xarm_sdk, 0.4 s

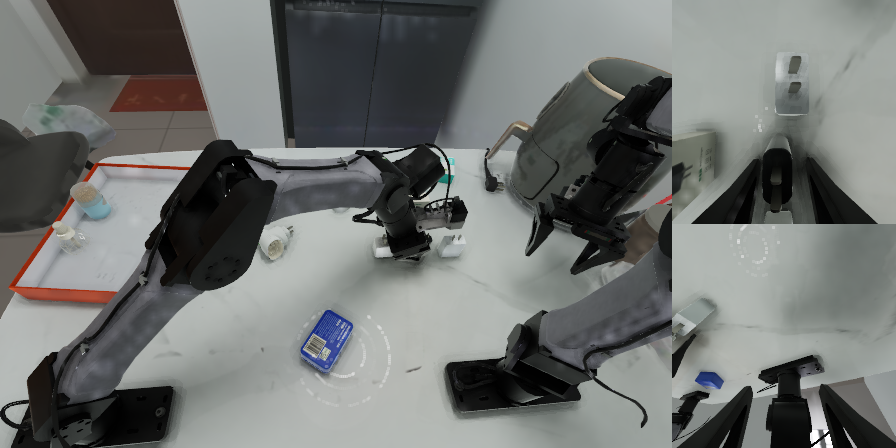R 160 -400 126, -27 19 -94, -53 -85 -2, 70. L 259 -215 18, -1 -48 -88, -100 -1 2, 50. Camera -84 -2 563, 60 -8 -79, -9 -100 4
right.set_servo_cartesian([159.6, -399.6, 125.9, -178.7, 19.5, -31.4])
right.set_gripper_position(649)
left.set_servo_cartesian([259.4, -215.2, 17.6, 179.0, -28.7, -88.9])
left.set_gripper_position(464)

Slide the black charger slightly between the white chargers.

right.set_servo_cartesian([159.6, -399.7, 125.8, -178.8, 19.5, -31.3])
right.set_gripper_position(646)
left.set_servo_cartesian([258.8, -213.8, 27.6, 179.2, -29.0, -89.1])
left.set_gripper_position(471)
